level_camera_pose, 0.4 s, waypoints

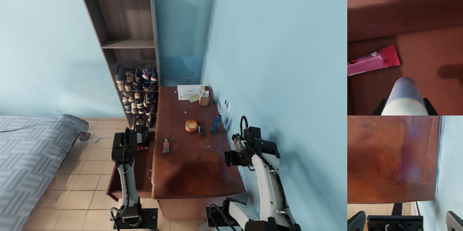R 306 639 298, 0 97 25, 100 0 2, 93. L -219 895 568, 5 90 43, 99 1 -13, 39. Camera 839, 0 72 70, 100 0 0
R577660324500597525600500502093 L445724392505590543599501487039

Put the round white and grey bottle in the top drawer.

R577660325500597525600500502092 L444742387504593536599501488028
